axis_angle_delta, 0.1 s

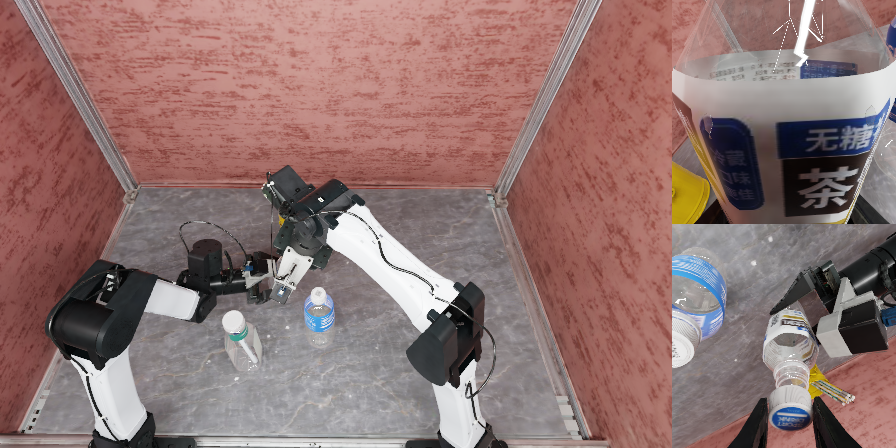R 322 12 245, 30 24 -93, 29 90 32, 30. L 361 54 107, 28 -93 -23, -92 -19 -35, 60. Camera -121 -62 886, 63 0 -77, 1 -100 1

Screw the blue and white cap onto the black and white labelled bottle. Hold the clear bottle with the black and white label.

right position: 0.8 0.5 -1.4; rotation: 0.68 -0.62 -0.40 1.3; gripper: 2.4
left position: 0.0 0.0 0.0; rotation: 0.02 0.98 -0.22 0.2; gripper: 1.9
